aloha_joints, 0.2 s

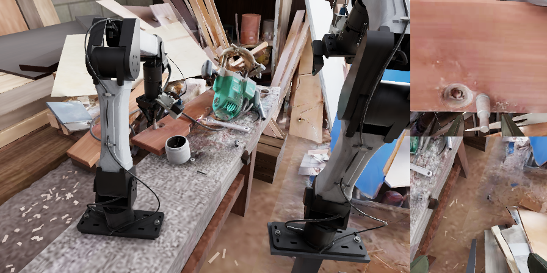R joints -12 76 99 -85 -6 -11, 270 -269 316, 48 0 -88, 1 -100 1, 92. L joints 0 112 91 -69 -4 113, 369 239 92, 0 7 -100, -92 39 3, 36. Camera -402 -12 545, 83 8 -55, 10 -99 0
[-0.006, 1.953, 1.580, -1.196, -0.069, 1.968, 0.39, -0.210, 1.327, 1.721, -1.477, -0.097, -0.199, 1.00]

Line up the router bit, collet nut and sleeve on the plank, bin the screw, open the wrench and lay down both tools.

[-0.135, 1.956, 1.727, -1.319, -0.061, 1.571, 0.39, -0.210, 1.327, 1.721, -1.477, -0.097, -0.199, 1.00]
